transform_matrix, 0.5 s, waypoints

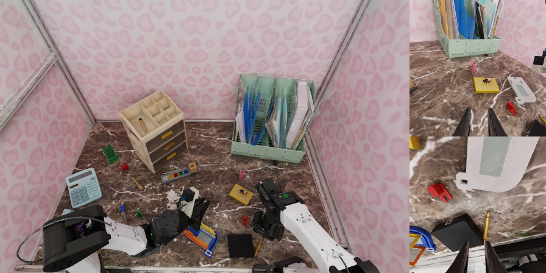R 142 -242 77, -4 12 -99, -46 -89 -9, 23. L 228 -44 134, 69 -69 -20, -66 -72 20, 22. Camera -103 -57 912, 63 2 -77, 1 -100 -1
right matrix: 0.889 -0.456 -0.041 0.142 -0.449 -0.886 0.117 -0.242 -0.090 -0.085 -0.992 0.077; gripper: 0.023
left matrix: 0.283 -0.663 0.693 0.228 0.003 -0.722 -0.692 -0.044 0.959 0.198 -0.202 0.134; gripper: 0.022

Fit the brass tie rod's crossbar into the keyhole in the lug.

right matrix: 0.877 -0.479 -0.049 0.140 -0.476 -0.878 0.052 -0.254 -0.068 -0.023 -0.997 0.057
left matrix: 0.182 -0.319 0.930 0.265 0.400 -0.840 -0.366 -0.040 0.898 0.439 -0.026 0.165; gripper: 0.023
